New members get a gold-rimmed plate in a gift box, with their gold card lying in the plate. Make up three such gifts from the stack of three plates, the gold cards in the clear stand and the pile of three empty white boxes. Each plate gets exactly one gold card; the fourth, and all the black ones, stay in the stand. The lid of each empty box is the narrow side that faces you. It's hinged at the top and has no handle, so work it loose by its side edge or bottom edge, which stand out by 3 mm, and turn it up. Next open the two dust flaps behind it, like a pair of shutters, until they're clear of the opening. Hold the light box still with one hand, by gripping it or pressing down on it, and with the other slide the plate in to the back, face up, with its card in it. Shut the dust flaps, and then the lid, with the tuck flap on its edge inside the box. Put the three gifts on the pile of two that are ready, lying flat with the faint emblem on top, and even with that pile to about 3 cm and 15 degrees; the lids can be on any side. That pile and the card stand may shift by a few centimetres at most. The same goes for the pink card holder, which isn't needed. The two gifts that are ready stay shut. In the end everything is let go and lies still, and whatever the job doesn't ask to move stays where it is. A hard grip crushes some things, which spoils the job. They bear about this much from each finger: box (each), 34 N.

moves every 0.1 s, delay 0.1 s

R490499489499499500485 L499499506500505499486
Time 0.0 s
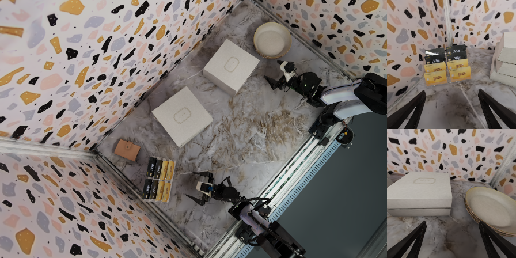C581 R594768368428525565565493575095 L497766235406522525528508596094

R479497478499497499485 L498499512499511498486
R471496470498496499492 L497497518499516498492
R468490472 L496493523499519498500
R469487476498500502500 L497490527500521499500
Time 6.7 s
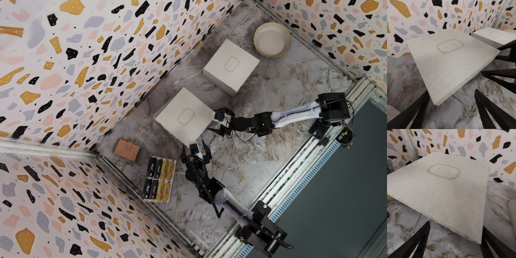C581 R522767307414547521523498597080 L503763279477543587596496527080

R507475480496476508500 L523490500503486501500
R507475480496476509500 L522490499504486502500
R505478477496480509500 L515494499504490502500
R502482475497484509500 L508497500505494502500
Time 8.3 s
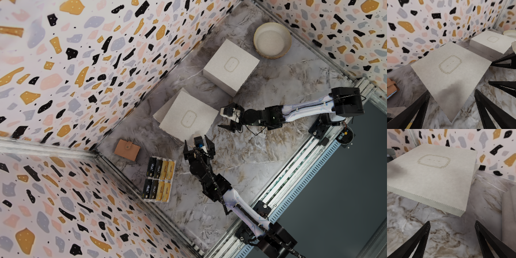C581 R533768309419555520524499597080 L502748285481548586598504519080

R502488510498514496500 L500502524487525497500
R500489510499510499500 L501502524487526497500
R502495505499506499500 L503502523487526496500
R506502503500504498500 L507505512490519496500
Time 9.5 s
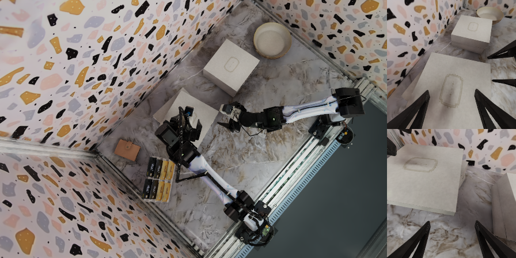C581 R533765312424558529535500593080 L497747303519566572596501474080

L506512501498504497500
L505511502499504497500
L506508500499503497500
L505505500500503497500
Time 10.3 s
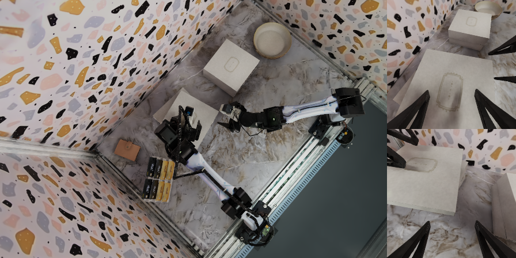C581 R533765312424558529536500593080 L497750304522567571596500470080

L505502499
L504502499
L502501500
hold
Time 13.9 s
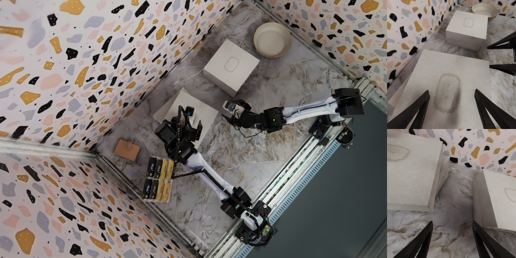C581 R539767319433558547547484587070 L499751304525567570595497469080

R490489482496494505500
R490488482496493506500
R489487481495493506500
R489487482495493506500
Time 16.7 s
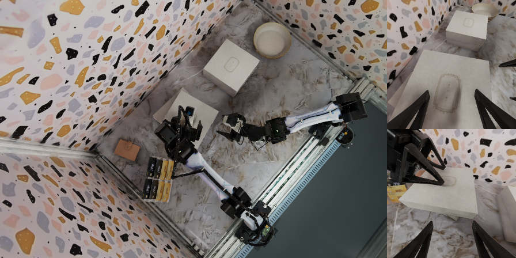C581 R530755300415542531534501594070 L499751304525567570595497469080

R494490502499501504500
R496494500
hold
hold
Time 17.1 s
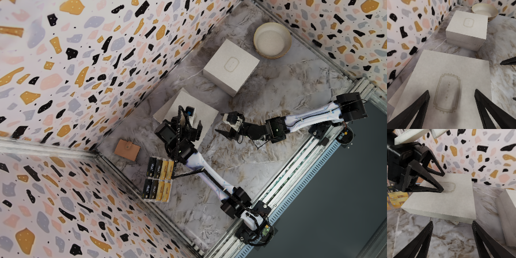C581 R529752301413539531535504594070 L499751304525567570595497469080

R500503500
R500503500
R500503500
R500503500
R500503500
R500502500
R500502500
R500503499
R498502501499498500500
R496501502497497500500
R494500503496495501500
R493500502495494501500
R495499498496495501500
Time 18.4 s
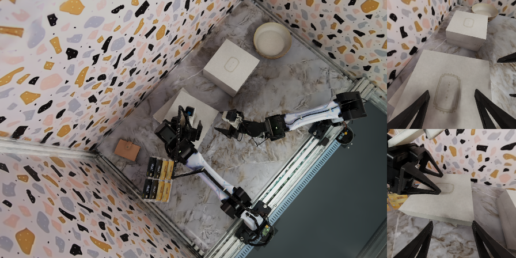C581 R527752303413539529534506594070 L499751304525567570595497469080

R497500495498496501500
R498500494499497501500
R498500494
R499501495
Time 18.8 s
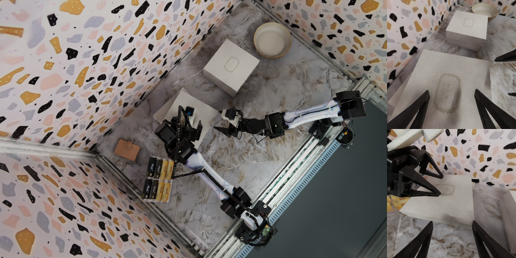C581 R527752303412538527532508594070 L499751304525567570595497469080

R499501495
R499502495
R500502496
R500502497
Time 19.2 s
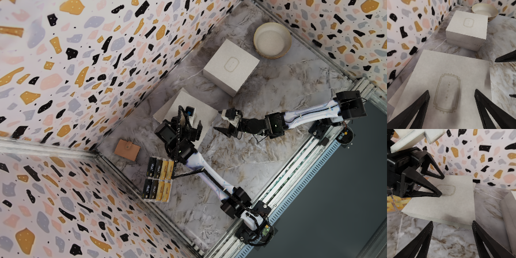C581 R526752303411538526531509595070 L499751304525567570595497469080

R500502499
R500502499
R500502500
hold
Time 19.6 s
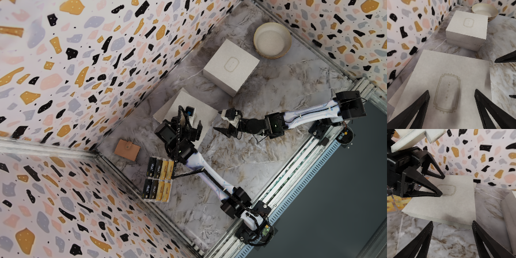C581 R526752303411538526531509595070 L499751304525567570595498469080

hold
hold
R504509499499498495500
R507519498499495490500
R514522505502499486500
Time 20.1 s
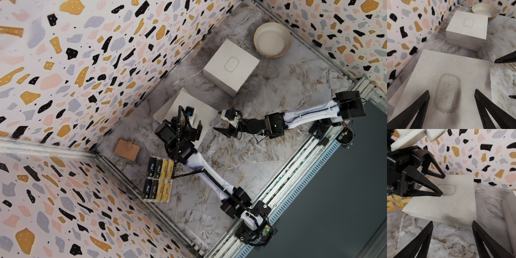C581 R526753302411540524529509595070 L499751304525567570595498469080

R520523514505503484500
R525519525509509484500
R528514534512512485500
R531509540515515486500
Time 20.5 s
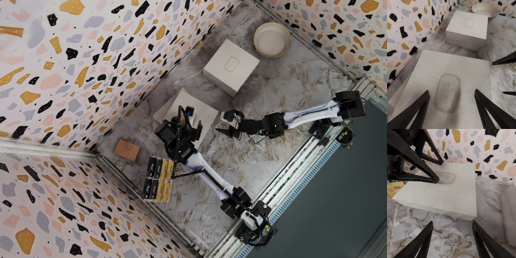C581 R531760304418550528533500595070 L499751304525567570595498469080

R533505543516516487500
R534503543516517487500
R536502543516517487500
R538502544517518486500
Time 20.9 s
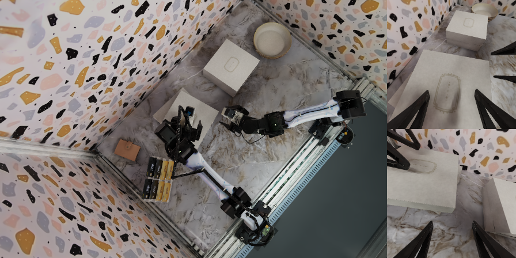C581 R537763313429554544543484589070 L499751304525567570595498469080

R538501544517518486500
R539500544517518486500
R539500544518518486500
R538501544518518486500
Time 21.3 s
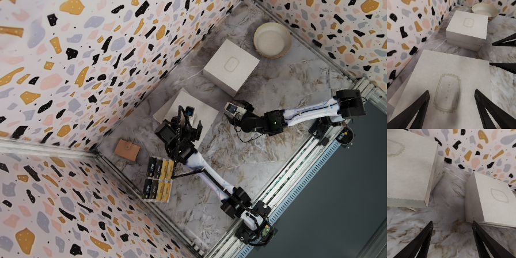C581 R544765323442554561552467579070 L499751304525567570595498469080

R538502543518518486500
R528501523511507491500
R517501503504496496500
R509500487498486499500
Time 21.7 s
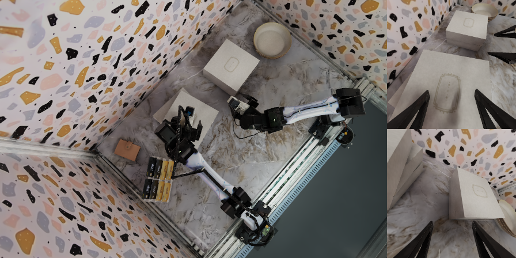C581 R550766330452552570555456571070 L499751304525567570595498469080

R501493477494481504500
R493485471491478508500
R490485467490476509500
R490489465490475508500
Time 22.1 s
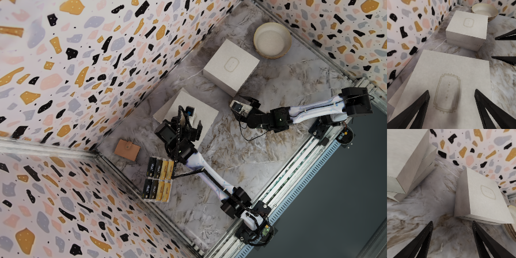C581 R549766324437554556543463583070 L499751304525567570595498469080

R490491464490474508500
R490490463490474509500
R490489462490474509500
R491487463489474510500
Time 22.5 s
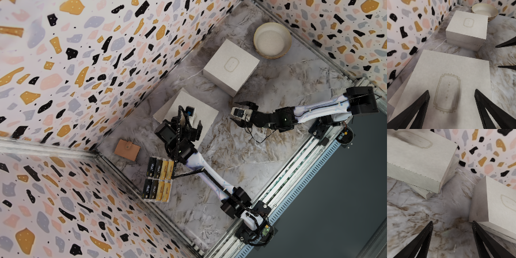C581 R546766314423554534523474594070 L499751304525567570595498469080

R491486463489474510500
R492485463489473510500
R491484464489474511500
R492484466488474511500
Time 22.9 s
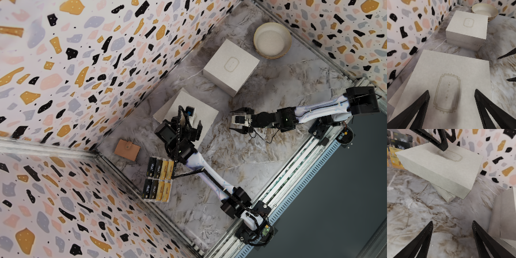C581 R542764303414550507500486599070 L499751304525567570595498469080

R493486466488474510500
R492491463488475510500
R490496460489476509500
R485501459491488508500
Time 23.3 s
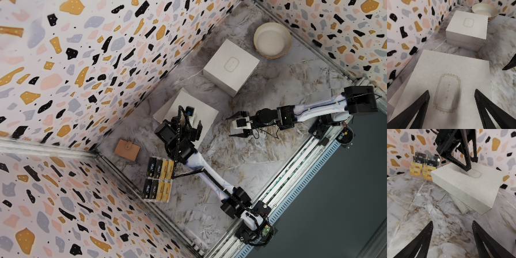C581 R539762293411541482478496598070 L499751304525567570595498469080

R480499458493500509500
R482491468495504509500
R476487473496511509500
R473487484497517508500
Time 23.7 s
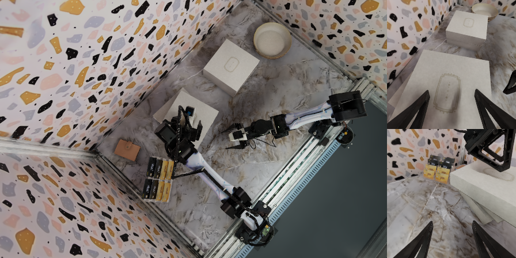C581 R534765280410536476474499597070 L499751304525567570595498469080

R474490493497518506500
R478494494498513504500
R480496499498509502500
R479496501498507502500
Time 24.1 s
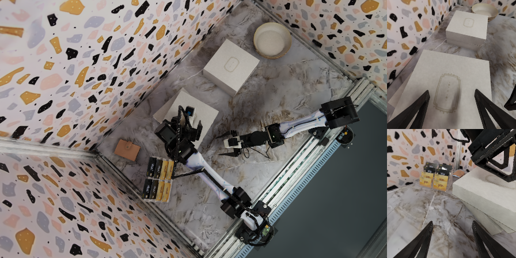C581 R526763275406531487485499599070 L499751304525567570595498469080

R483498500498505501500
R488501500499504499500
R490502500499503499500
R491502501499503498500
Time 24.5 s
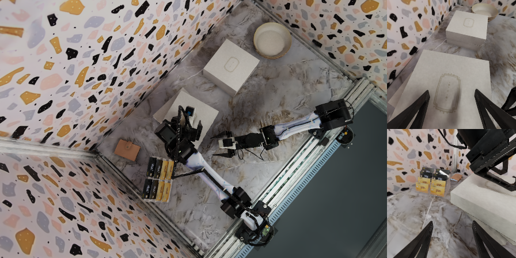C581 R521762275405529489488499599070 L499751304525567570595498469080

R491503501499502498500
R492504501500502498500
R492504500500502498500
R495505500500502497500
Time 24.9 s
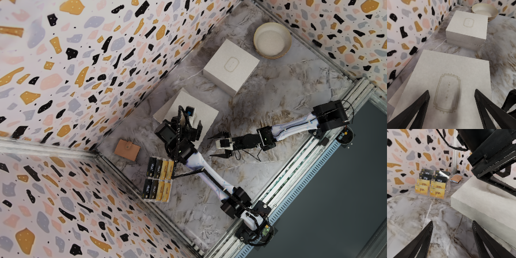C581 R518762274405528489489500599070 L499751304525567570595498469080

R498504501500502497500
R500504502500502498500
R500504503
R500503503
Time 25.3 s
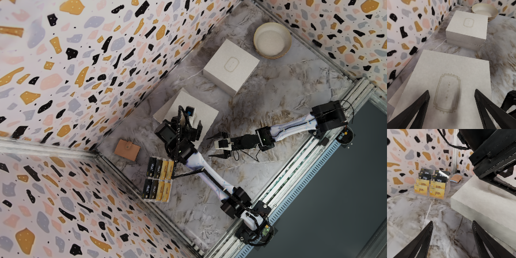C581 R517762274405529490489499599070 L499751304525567570595498469080

R500503503
R500503502
R500502501
hold
hold
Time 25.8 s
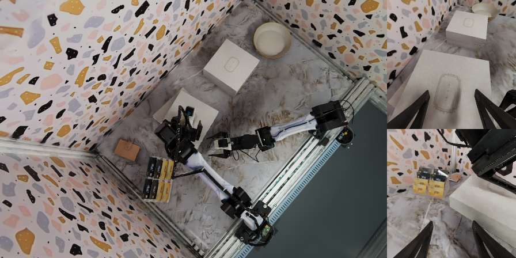C581 R518763275405530491491500600070 L499751304525567570595498469080

hold
hold
R508501513499505496460
R516502526499511493460
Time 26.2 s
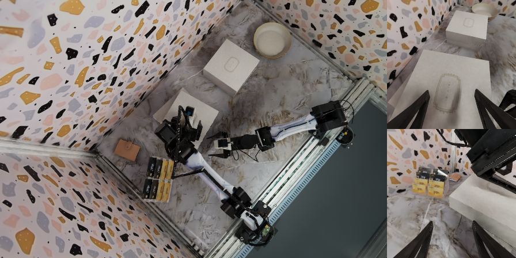C581 R518763275405531492491500600052 L499751304525567570595498469080

R520501529499512492476
R525496537499515491500
R526490543498517492500
R524490542498516493500
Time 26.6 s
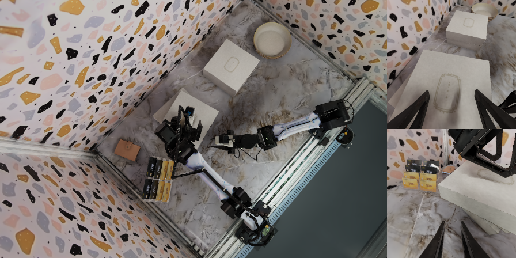C581 R523766282408540503503501600029 L499751304525567570595498469080

R527494544498517491500
R530499545499518489500
R529501540499516490500
R528500539499515490500
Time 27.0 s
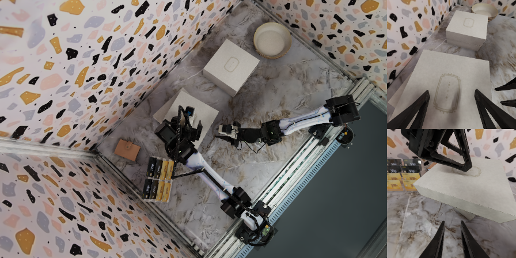C581 R529765294414548516520502598029 L499751304525567570595498469080

R526500536499514491500
R524501533500513492500
R522499529500511493500
R520498524500509494500
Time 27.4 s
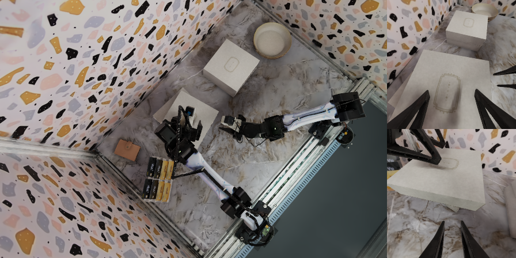C581 R534766302420554525531501595029 L499751304525567570595498469080

R514497521500507496500
R509494518500505498500
R504493516500504499500
R501491515500504500500
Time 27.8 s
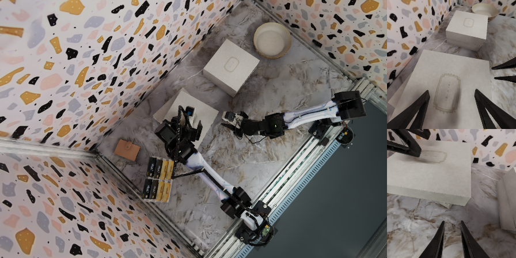C581 R536768306424558529536500593029 L499751304525567570595498469080

R498489514500503500500
R497490513
R499493510
R502498507
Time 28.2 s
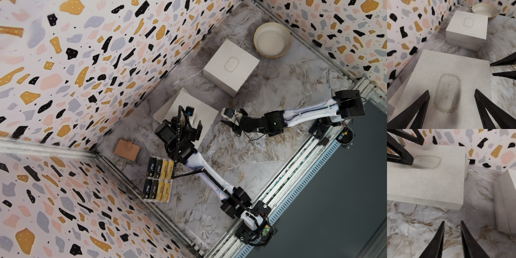C581 R534765309424557531538501593029 L499751304525567570595498469080

R503499504
R503499504
R502499504
R502499504
R502498504
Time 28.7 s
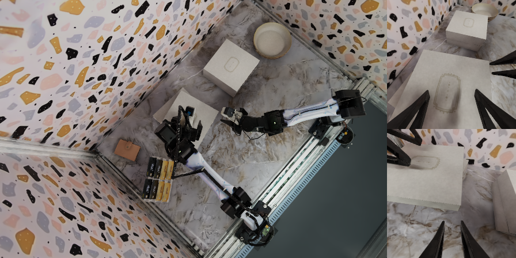C581 R535765309425558531538500592029 L499751304525567570595498469080

R502498503
R501498501
R501497499
R501497499
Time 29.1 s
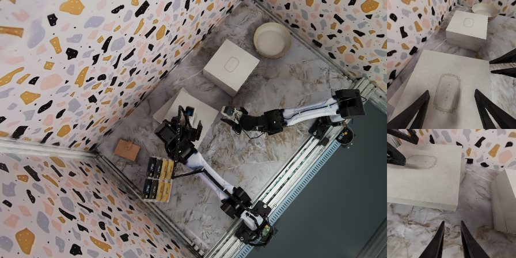C581 R535766310425559531538500592029 L499751304525567570595498469080

R501497499
R501497499
R501497499
R501497500
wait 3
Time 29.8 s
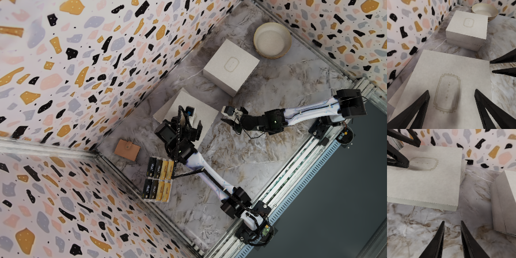C581 R535764310425558531538500592029 L499751304525567570595498469080

R501502500
R501502500
R496505504500499499500 L500500499500500500460
R491507508500497499500 L500500500500500500460
R491507508500497500500 L500500500500500500460
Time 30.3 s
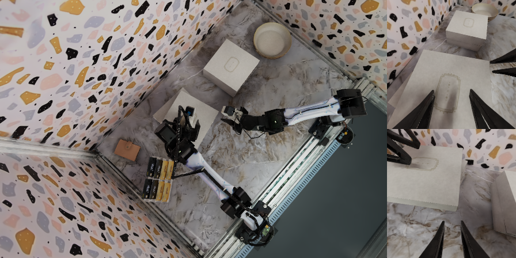C581 R535765311425558530537500593029 L499751304525567570595498469041

R491506505 L500500500500500500475
R492506500 L500507500500500500484
R493506497 L500513500
R494507498 L500513499
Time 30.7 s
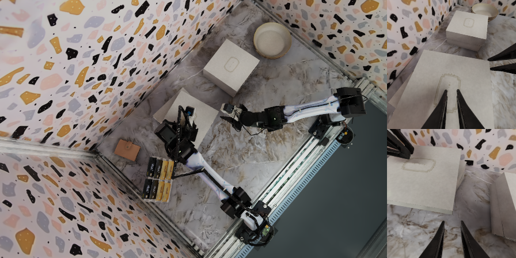C581 R534764312424558529536500593029 L498752304525567570595498469016

R492507500 L501513498
R492507501 L500510499
R492505502 L500511499
R492500502 L499506499
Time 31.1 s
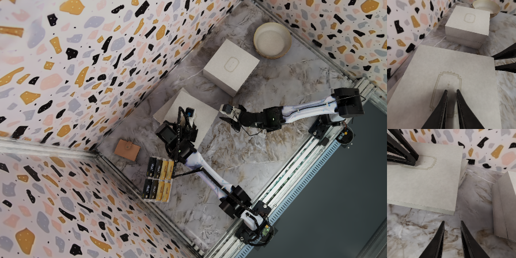C581 R534767312425559529535499594029 L498756304525566571595498469016

R491497502 L501508496
R491496502 L501511493
R491497503 L502514492
R491497503 L502516491497499499500
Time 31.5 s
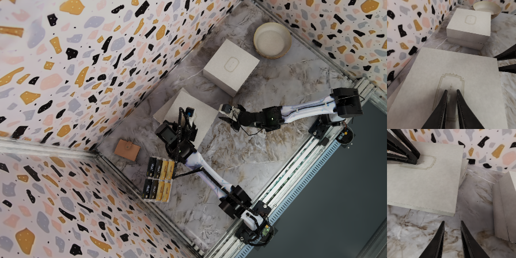C581 R533767312424559529535500594029 L498756305524565572595501468016

R491498503 L503517491496499498500
R492498502 L503516491496499498500
R494498501 L503516491495499497500
R494498501 L503517490494499497500
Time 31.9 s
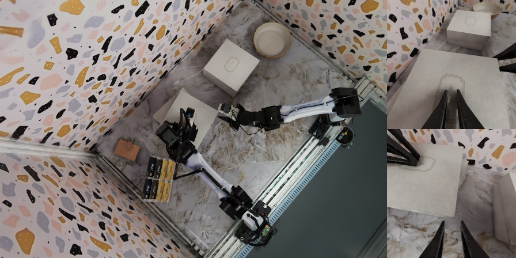C581 R532767313424559529535500594029 L498756305523563574595502468016

R495498501 L503516490494499497500
R495499501 L503517490494499497500
R498500501 L504516491494499497500
R498499501 L504516491494499496500
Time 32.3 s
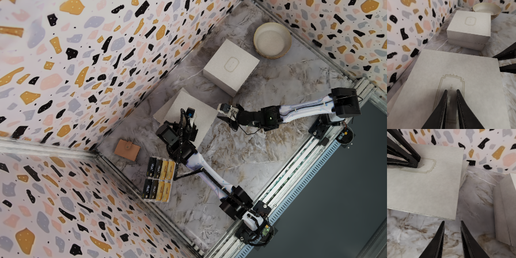C581 R531767313424559528535500594029 L498756305523563574595503468016

R498498502 L504515491494499496500
R499498502 L504516491493499496500
R499498501 L504516491493499496500
R499498501 L504515492493499496500
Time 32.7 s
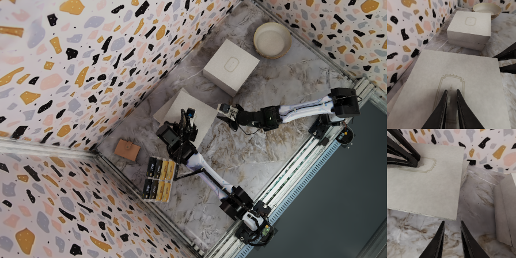C581 R531767313424559528535500594029 L498756305523563574595504468016

R499498501 L504515492494499496500
R499498501 L504515492494499496500
R499498501 L504514492494499496500
R499498501 L503514493494499497500
R499498501 L503514493494499497500
R499498501 L503515493494499497500
R500498501 L503514493494499497500
R500498501 L503515493494499497500
L503515493494499497500
L503514493494499497500
R500499501500500500495 L503514493494499497500
R500499501500500500495 L503514493494499497500
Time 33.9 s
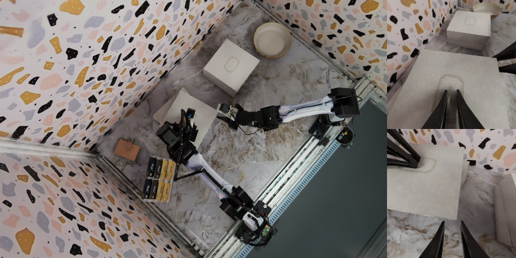C581 R531767313424558528535500594027 L498756305523563574595503468016

R500499501500500500494 L503515493494499497500
R500499501500500500494 L503515493494499497500
R501500501500500500494 L503515493494499497500
R501500501500500500494 L503515493494499497500
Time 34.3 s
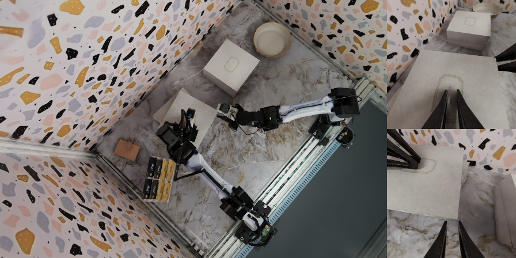C581 R530766313424558528535500594019 L498756305523563574595503468016

R501500501500500500494 L503515493494499497500
L503515493494499497500
L503514493494499497500
L502515493494499497500
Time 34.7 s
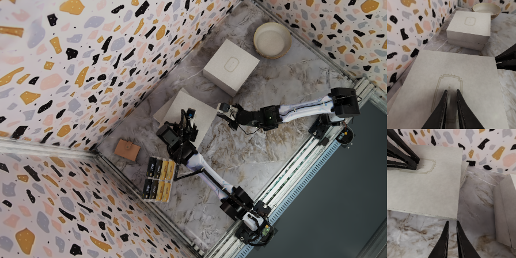C581 R530766313424558529535500594014 L498756305523563574595503468016

L503514494494499497500
L503514493494499497500
R499502488496494499500 L503514494494499497500
R497505477491488499500 L503514493494499497500
R497504477491489499500 L503515493494499497500
R499504480493491499500 L503515493494499497500
